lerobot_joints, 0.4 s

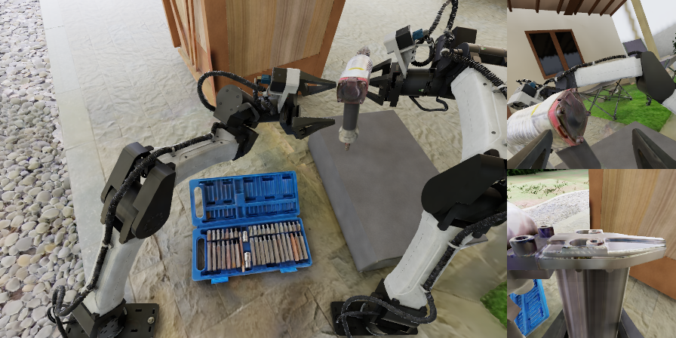R joints -14 122 132 -73 -71 -61, 476 -265 340, 38 88 -29, 92 -39 0, 38. L joints -39 133 107 68 58 -16, 350 -156 380, -24 -90 36, -93 10 -36, 75. Camera -6 7 684, 55 -4 -84, -1 -100 4
{"right_j1.pos": -13.9, "right_j2.pos": 122.3, "right_j3.pos": 132.4, "right_j4.pos": -72.6, "right_j5.pos": -71.1, "right_j6.pos": -61.2, "right_grip.pos": 40, "left_j1.pos": -39.0, "left_j2.pos": 132.8, "left_j3.pos": 107.2, "left_j4.pos": 68.5, "left_j5.pos": 58.5, "left_j6.pos": -15.7, "left_grip.pos": 80}

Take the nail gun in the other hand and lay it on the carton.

{"right_j1.pos": -13.5, "right_j2.pos": 122.9, "right_j3.pos": 137.9, "right_j4.pos": -76.6, "right_j5.pos": -78.4, "right_j6.pos": -60.7, "right_grip.pos": 0, "left_j1.pos": -38.9, "left_j2.pos": 137.5, "left_j3.pos": 104.2, "left_j4.pos": 56.9, "left_j5.pos": 60.7, "left_j6.pos": -17.6, "left_grip.pos": 78}
